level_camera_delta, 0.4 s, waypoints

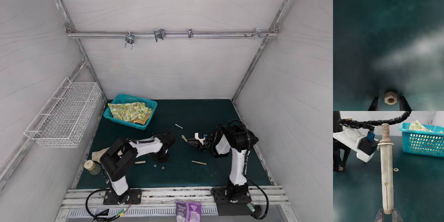R 151 824 433, -99 10 14, 14 -7 99, 10. L -30 867 320, -1 100 0, 92 1 -40, 23. Camera 882, 0 76 65, 100 -1 0

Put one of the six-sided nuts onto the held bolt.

R500500500500499500490 L501504501500500500477
